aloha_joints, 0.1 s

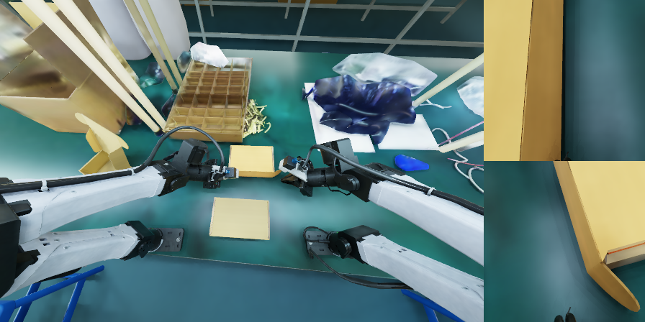R joints 16 73 30 -26 -37 -47, 201 -146 64, 12 67 -73, 95 -28 -11, 0. L joints -34 88 32 0 29 53, 224 65 35, 14 -67 -73, -98 1 -20, 0. Camera 66 4 554, 39 1 -92, 2 -100 -1
[-0.591, 1.542, 0.556, -0.001, 0.510, 0.917, 0.00, 0.273, 1.269, 0.521, -0.449, -0.653, -0.828, 0.00]

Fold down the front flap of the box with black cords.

[-0.577, 1.573, 0.579, 0.000, 0.525, 0.937, 0.00, 0.248, 1.326, 0.501, -0.397, -0.678, -0.871, 0.00]
